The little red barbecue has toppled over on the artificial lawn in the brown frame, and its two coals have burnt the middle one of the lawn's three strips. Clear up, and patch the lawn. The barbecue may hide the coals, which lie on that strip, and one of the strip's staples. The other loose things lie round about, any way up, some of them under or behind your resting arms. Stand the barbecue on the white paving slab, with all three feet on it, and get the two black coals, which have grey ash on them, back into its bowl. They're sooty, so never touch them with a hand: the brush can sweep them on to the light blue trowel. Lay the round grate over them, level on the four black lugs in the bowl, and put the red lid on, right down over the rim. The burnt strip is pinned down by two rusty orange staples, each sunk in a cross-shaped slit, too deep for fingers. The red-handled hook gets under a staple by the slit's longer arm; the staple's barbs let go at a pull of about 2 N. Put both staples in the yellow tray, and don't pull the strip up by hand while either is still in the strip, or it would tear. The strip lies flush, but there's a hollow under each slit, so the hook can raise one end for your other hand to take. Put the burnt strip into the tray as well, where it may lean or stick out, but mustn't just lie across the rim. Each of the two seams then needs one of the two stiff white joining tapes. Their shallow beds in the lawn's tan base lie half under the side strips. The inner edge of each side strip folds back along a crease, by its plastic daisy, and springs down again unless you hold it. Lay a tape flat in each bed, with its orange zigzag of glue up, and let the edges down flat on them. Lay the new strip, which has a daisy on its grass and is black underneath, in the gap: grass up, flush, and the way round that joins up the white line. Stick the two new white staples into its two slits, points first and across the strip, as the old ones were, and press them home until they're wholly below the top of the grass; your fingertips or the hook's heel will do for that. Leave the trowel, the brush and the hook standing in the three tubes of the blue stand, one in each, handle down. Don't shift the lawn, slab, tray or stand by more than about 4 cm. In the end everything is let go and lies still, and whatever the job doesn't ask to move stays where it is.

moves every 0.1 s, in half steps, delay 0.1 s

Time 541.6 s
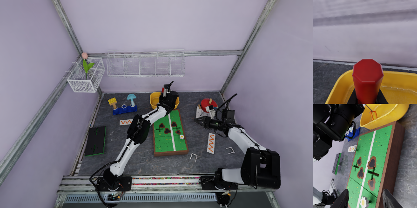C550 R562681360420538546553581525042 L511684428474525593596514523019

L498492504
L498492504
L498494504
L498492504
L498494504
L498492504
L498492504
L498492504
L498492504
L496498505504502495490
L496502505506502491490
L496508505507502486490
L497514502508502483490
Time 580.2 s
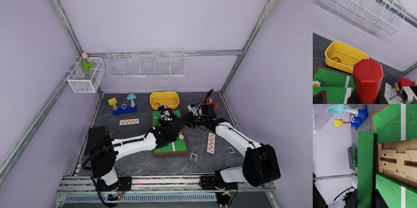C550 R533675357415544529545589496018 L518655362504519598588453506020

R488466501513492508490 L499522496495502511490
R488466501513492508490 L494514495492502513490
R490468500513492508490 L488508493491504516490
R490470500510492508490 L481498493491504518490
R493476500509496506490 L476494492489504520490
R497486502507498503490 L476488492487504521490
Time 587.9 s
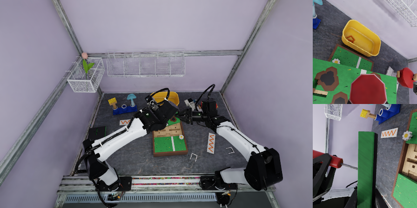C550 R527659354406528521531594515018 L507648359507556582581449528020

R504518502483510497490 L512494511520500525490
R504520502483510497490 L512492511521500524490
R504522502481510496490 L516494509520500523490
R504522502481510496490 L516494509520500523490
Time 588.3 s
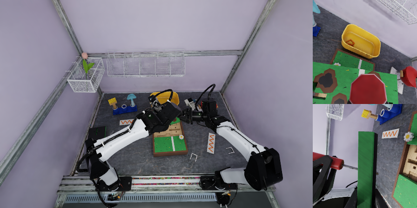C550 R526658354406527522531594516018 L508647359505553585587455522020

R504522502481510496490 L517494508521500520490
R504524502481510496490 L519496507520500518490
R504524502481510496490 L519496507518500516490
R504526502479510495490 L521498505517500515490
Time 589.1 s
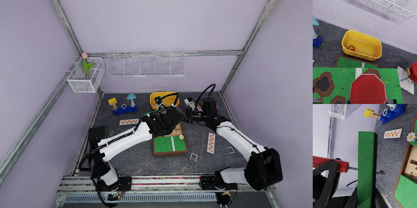C550 R526657354405525520529594518018 L511648358502547588594468515020

R506532505476514492490 L515496504512498499490
R506534505476514492490 L513494505511496498490
R507534507477514491490 L512490507511496498490
R507534507476514492490 L511490505511496498490
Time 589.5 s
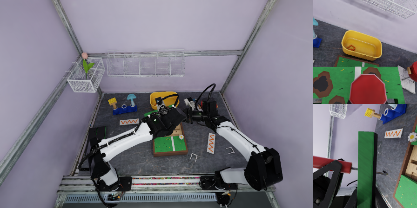C550 R526656354405525520528594518018 L512649357502547588594469514020

R507534507476514492490 L512490507511496498490
R507534507476514492490 L511490505511496498490
R506536505476514492490 L511490505511496498490
R509536506476514492490 L511490505511496498490
R509536506477514491490 L511490505511496498490
R506536505477514491490 L511490505511496498490
R506536505477514491490 L511490505509496496490
R508536504477514491490 L509492506507498496490
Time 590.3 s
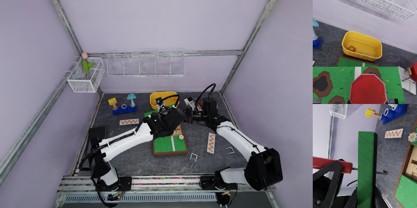C550 R526656354405525520528594518018 L512649357501545589594470514020

R508536504477514491490 L509492506505498494490
R508536504477514491490 L508492504505498494490
R506536505477514491490 L508490504505498494490
R505536504477514491490 L508492504505500494490
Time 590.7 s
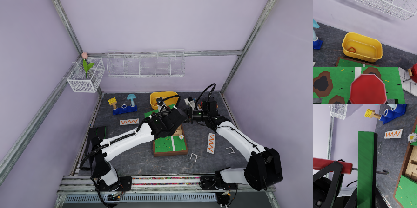C550 R526656354405525520529594518018 L512649358500544590594470515020

R505536504477514491490 L508492504503500493490
R507536503476514492490 L508492504503500493490
R507536503476512492490 L507490503503500493490
R507536503477512491490 L508490504503500493490
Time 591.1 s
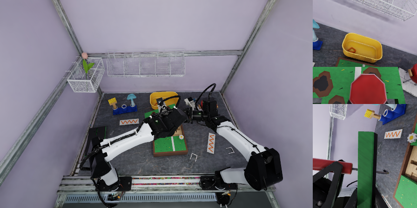C550 R526656354405525521529594518018 L512649358500544590594470514020

R507536503477512491490 L507490503503500493490
R507536503478512493490 L507490503503500493490
R507536503478512493490 L509490503503500493490
R507536503477512491490 L512490504503500493490
R507536503478512493490 L515488504503500493490
R507536503478512493490 L516486506503500493490
R505536504478512493490 L518482505504500492490
R504536502478512493490 L517478503503500491490
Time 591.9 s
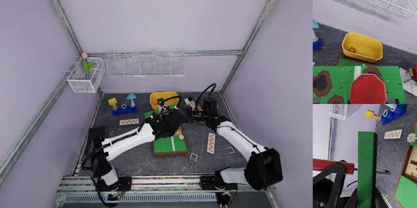C550 R526656354405525521529594518018 L513650358500544590595471515020

R503536501478512493490 L514478503503500491490
R503536501477512491490 L514478503503500491490
R503536501477512491490 L511480502503500491490
R503538501477512491490 L511480502502500489490
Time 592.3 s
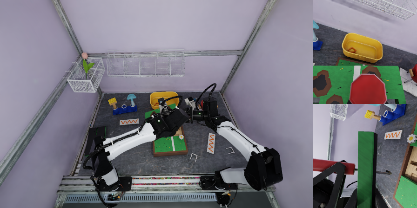C550 R526656355405525521529594518018 L513649358499544590595472515020

R504538499477512491490 L511480502502500489490
R504538499476512492490 L511480502502500489490
R503538501477512491490 L511480502502500489490
R503538501477512491490 L511480502502500489490
R503538501477512491490 L511480502502500489490
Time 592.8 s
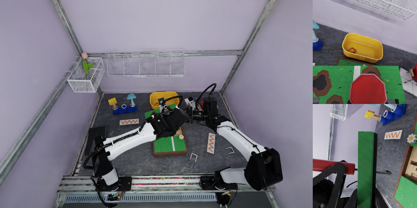C550 R526656355405525521529594518018 L513649358499544590595472515020

R503538501477512491490 L511480502504500488490
R504538499477512491490 L510480500504500488490
R503536501478510493490 L510480500504500488490
R504534499480510492490 L510480500504500488490
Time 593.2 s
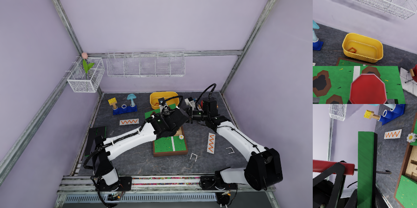C550 R526656354406525521529594516018 L513650358498544590595473515020

R506534501483510492490 L510478500504500488490
R506534501483510492490 L510478500504500488490
R506532501484508491490 L510478500504500488490
R506532501486508493490 L510480500504500488490
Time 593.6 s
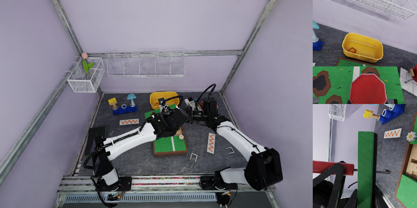C550 R526657354406525521529595514018 L513650358499544590595473515020

R506532501486508493490 L510480500504500488490
R504532502487508492490 L508480502502500489490
R504532502487508492490 L508480502503500491490
R506530501487508492490 L508480502503502491490
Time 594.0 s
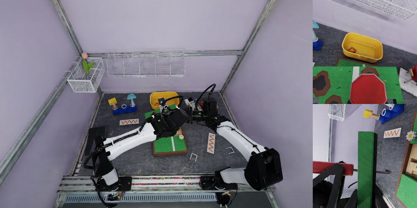C550 R526657354406526521529595514018 L514649358499544590595472515020

R506530501487508492490 L508482502503502491490
R506532501487508492490 L508482502503502491490
R504532502487508492490 L508482502503500491490
R504530502487508492490 L508482502503500491490
R506532501487508492490 L508482502503502491490
R506530501487508492490 L508482502503502491490
R506530501487508492490 L508482502503502491490
R504530502487508492490 L508482502503500491490
R506530501487508492490 L508482502503500491490
R504530502487508492490 L508482502503502491490
R504530502487508492490 L507484500503502491490
R504530502487508492490 L506486498503500491490
R504530502487508492490 L508490497503500491490
R504530502487508492490 L507492496503500491490
R505528504488508493490 L504494495503500491490
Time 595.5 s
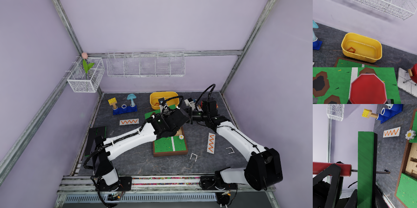C550 R526658354406527521530595512018 L514649358499544590595471515020

R506522505492508496490 L503498493502500492490
R506518505495506496490 L500500493503500493490
R506514505496506498490 L499500491501502494490
R505514504 L499498491
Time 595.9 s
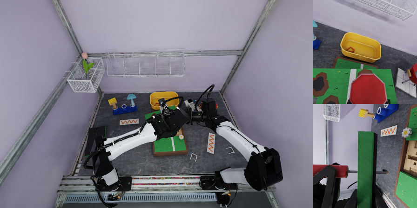C550 R526659354407529521532594508018 L515650358499543590594470515020

R503510505 L497494492
R503510505 L497492492
R503510505 L497492492
R503510505 L497492492
R503510505 L497492492
R503510505 L496492493
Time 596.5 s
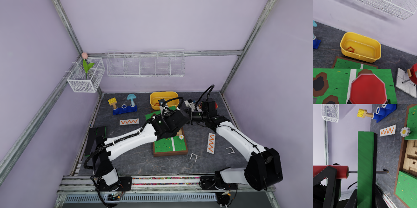C550 R526660354407530521532594507018 L515650358500543590594470515020

R504508507 L496490493
R504504507 L498490494
R504500507 L499492496
R504500507 L501494497
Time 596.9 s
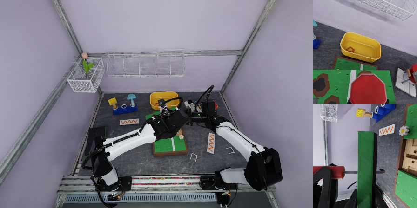C550 R526661354407530521532595506018 L514650357500543590594469515020

R504500507 L501494497
R504498507 L501494497
R504498507 L501494497
R504498507 L499494498
R504498507 L501496497
R504498507 L501496497
R504498507 L501496497
R504498507 L501496497
R503498505 L499496496
R502498506 L498496497
R501498504
R501498504
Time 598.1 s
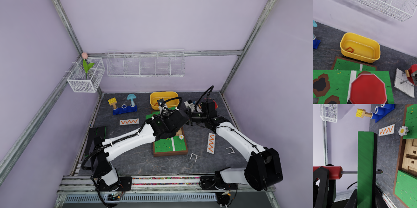C550 R526661354407530522532594506018 L514649357500542591593467515020

R501498504 L502504499
R502498503 L502504499
R502498503 L502504499
R502498503 L502504499
L502504499
L502504499
L502504499
L502504499
L503504501
L504504502
L505502504
L506502505
L506502505
L508502504
L509502503
L509502503
L509502503
L508502504
L508500504
L509502503
L508502504
L508502504
L508502504
L508502504
L507502503
L507504503
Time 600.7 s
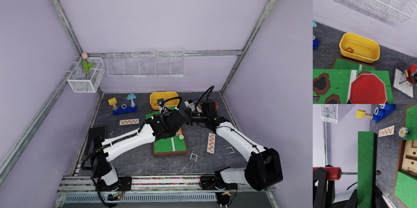C550 R527661354407530522532594507018 L514648357501542591593467515020

L507506503
L507508503
L507506503
L505508504
L507508503
L507508503
L507508503
L509506503
L515504504
L521504505
L521506505
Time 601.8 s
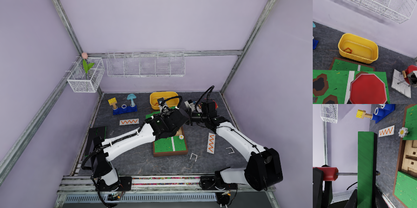C550 R527661354407530522532594507018 L515647358502542591593465514020

L519508504
L521506503
L521504503
L520506501
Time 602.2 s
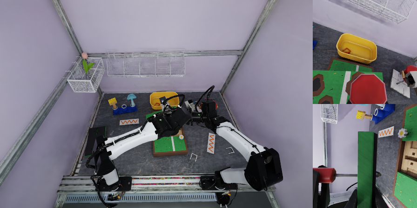C550 R527661354408530523533594507018 L517646359502542591593466514020

L513508501
L510510500
L507512500
L507512500
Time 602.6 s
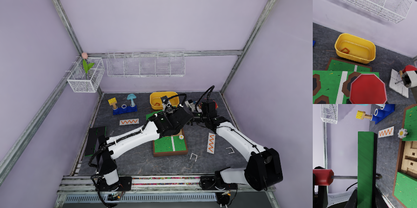C550 R527661354408530523533594507018 L519646359502542591593466514020

L506512498
L506510498
L507512500
L507510500
L507510500
L506510501
L506510501
L507512500
L507510500
L506510501
L506510501
L506510501
L507512500
L504506499
L502500499
L497492499
L497488499
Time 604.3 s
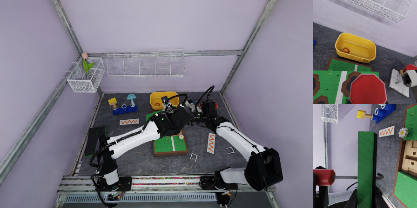C550 R527661354407530523532594507018 L519646359502543590593467514020

L494486499
L494486499
L493488500
L493488500
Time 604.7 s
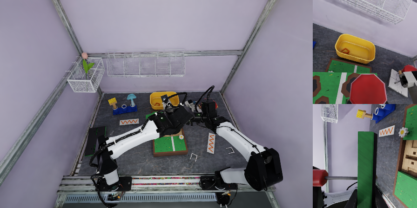C550 R527661354407530522532594507018 L519643358502543590593467514020

L493494500
L496496501
L496500501
L496500501
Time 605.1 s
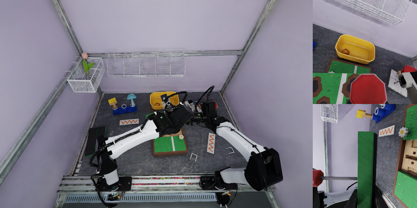C550 R527661354407530522532594507018 L518642358502543590593467514020

hold
hold
hold
hold
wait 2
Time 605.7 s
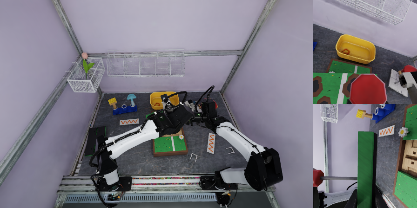C550 R527661354407530522532594507018 L518642358502543590593467514020

hold
hold
L497492499
L494484499
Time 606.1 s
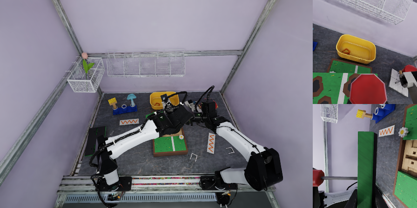C550 R527661354407530522532594507018 L518642358501543590594468514020

L492478498
L490476500
L487476499
L487476499
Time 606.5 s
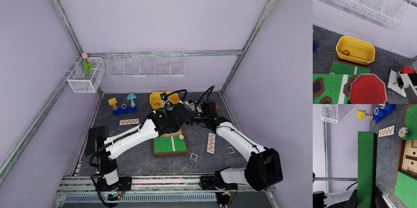C550 R527661354407530523532594507018 L517639358502543590593467514020

L483470497
L481462496
L479458497
L479460497
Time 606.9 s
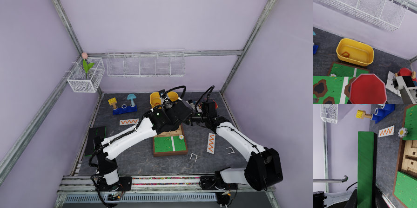C550 R527661354407530523532594507018 L516632357503542591593465514020

L481478501497498507490
L487494502497498509490
L492510503497500509490
L496516505497500509490
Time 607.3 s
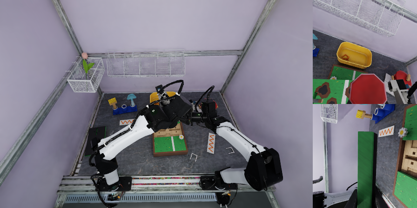C550 R527661354407530523532594507018 L514626356503541591592464514020

L496514505497500507490
L496514505497500507490
L497514507497500507490
L499514506497500507490
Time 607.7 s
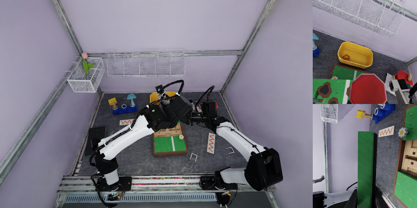C550 R527661354407530523532594507018 L513626356502542591593465514020

L499512506497500507490
L501512504499500506490
L501512504
L501510504
L501510504
L501510504
L501510504
L501510504
L501510504
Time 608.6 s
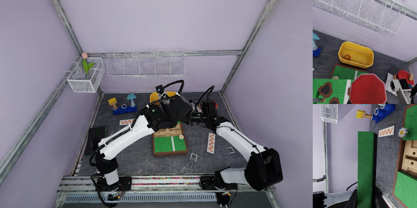C550 R527661354407530523532594507018 L513626356502542591593466514020

L501510504
L501506504
L501502504
hold
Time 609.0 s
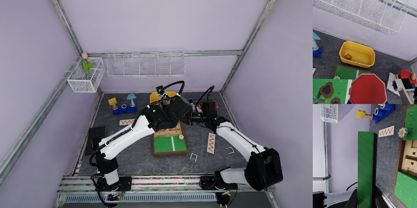C550 R527661354407530523532594507018 L513628357501543590594468514020

hold
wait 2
R503504508498500497490
R508506516494500495490
R516504538492502491490
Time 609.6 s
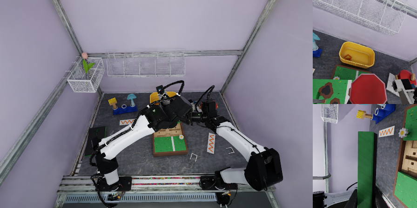C550 R527660354407530523532594508018 L513627357501542591593467514020

R524514556487504487490
R527520571485506488490 L494514492494498495490
R526522574485508488490 L488528486487496487490
R519526545487504492490 L488524486487496487490
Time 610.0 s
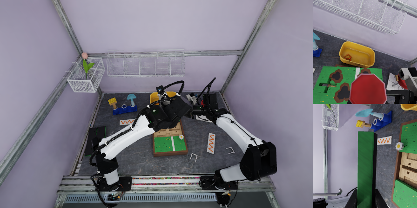C550 R530656365409533527536593507018 L513629357501543590593467515020

R517526546487504492490 L473536475478496481490
R519526553487506492490 L459546465469496473490
R515524548488504493490 L460540466472498476490
R520528554490506492490 L446530467471494471490
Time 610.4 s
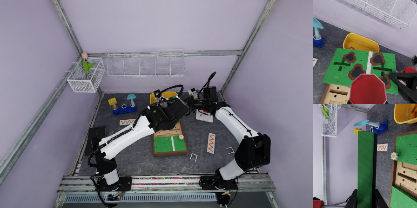C550 R533655374411535529539592505018 L510637356500551586591465522020

R520532554487506492490 L440526468470492470490
R515532550488506493490 L444524470473494475490
R518536555488506493490 L436526473470492474490
R521540556487508492490 L434526474469492473490
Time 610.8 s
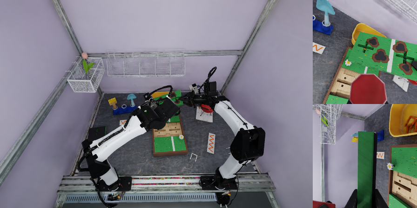C550 R535654383413537533541591504018 L501642354500561579586459531020

R518538551488506493490 L443522476473492477490
R521542556488508493490 L438520477473490475490
R522546560486506493490 L437520478471490471490
R518544551487506495490 L444520478474492476490
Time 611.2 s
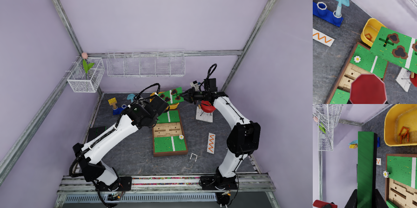C550 R538655392415539536543590502018 L490647354500570571579456543020

R521550556487506495490 L439516481475490474490
R521556556486506493490 L440518480474488472490
R516548549487506495490 L454514478476492475490
R518552555488506493490 L449514482475488474490
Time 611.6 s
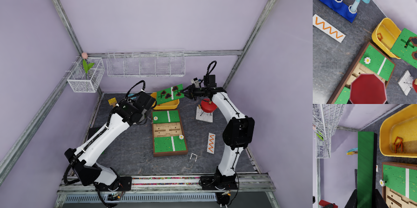C550 R541657402417541538545589500018 L478651356500578563570455556020

R521558556487506495490 L447516483474486472490
R515552548489504495490 L458514480478490474490
R516558549488506496490 L452516482476486472490
R516562549488506496490 L452516482477484470490
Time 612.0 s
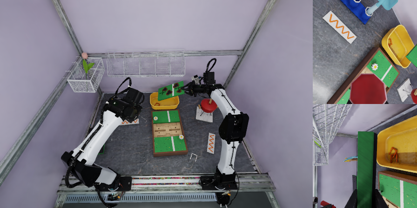C550 R543659411419542541546589500018 L468655358501584554559456567020

R511554541489504498490 L464508483482488474490
R513554537489504498490 L459514486479484473490
R512554533489502498490 L462520487478482471490
R510546532492502498490 L451530495473474467490
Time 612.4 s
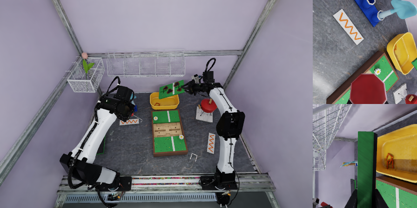C550 R545662418421543543547588499018 L458657359504588548546456577020

R508546526492502498490 L447540500470470467490
R506548513489500498490 L459548504469470465490
R504546507487500499490 L466546504473470463490
R502544503487500499490 L475546505475468464490
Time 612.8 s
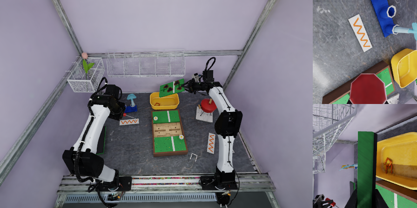C550 R545662422421542544547588500018 L445664362506592538526462589020

R504544502487500499490 L478550507477466462490
R504544502487500499490 L488558508477464462490
R504544502487500499490 L492566510477462462490
R504544502487500499490 L505574511480460463490
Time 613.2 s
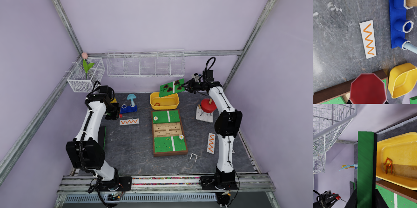C550 R545662422421542544547588500018 L438673364511595528504471596020

R504546502487500499490 L511578512483460464490
R504546502487500499490 L523580506482462466490
R504546502489500498490 L530578501483466468490
R504546502487500499490 L530554501488474475490
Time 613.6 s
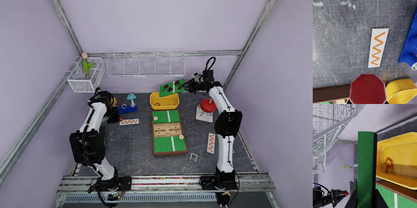C550 R545662422421542544547588500018 L436688365518596521483482597020

R504546502487500499490 L539552493489478476490
R504546502487500499490 L543552488488482479490
R504544502487500499490 L544546482487486480490
R502544503488500501490 L545542481488490482490
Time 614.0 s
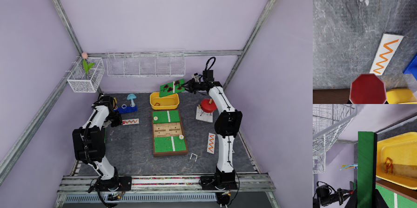C550 R545662422421543544547588500018 L438698365521596518471488595020

R502540503490500500490 L546532483489492483490
R503532501493500500490 L546530479489494483490
R502530499493500500490 L541520482490496485490
R502530499493500500490 L538516481490496485490
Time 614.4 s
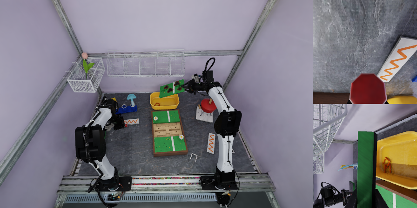C550 R546664422421543544547588498018 L441704363523596515468493594020

R502530499493500500490 L535512481488498486490
R502530499493500500490 L536514478488498486490
R502530499493500500490 L535514476487498487490
R500528500493500500490 L534512475487498487490
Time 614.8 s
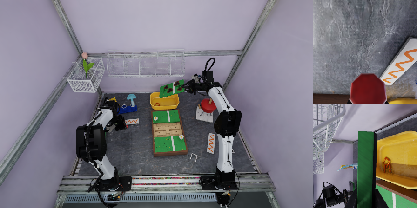C550 R546665422421544543548588498018 L443707362524596514467494594020

R501520502 L534510475488500489490
R499512503 L533510473488500489490
R498512501 L529508475489500488490
R498510501 L527504479489498488490
